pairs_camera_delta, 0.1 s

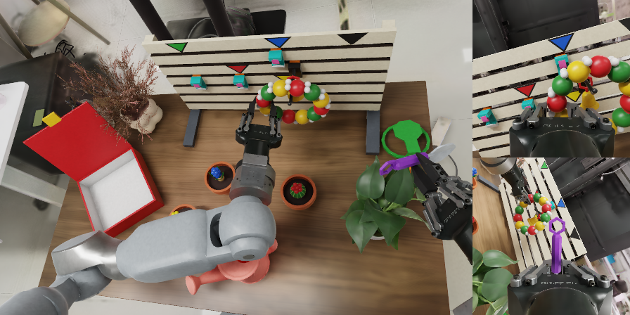R 282 8 547, -24 -71 66, 17 -70 -70, 16. L 59 -122 757, 14 -81 58, 99 14 -5, 33. Camera 857, -26 -38 -89

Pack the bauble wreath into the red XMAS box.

R: position x=+0 y=+0 z=+0 rotation rx=+0.0 ry=-0.1 rz=-0.1 grip=-16 | L: position x=-4 y=+26 z=-9 rotation rx=-0.4 ry=+0.0 rz=+0.2 grip=-33
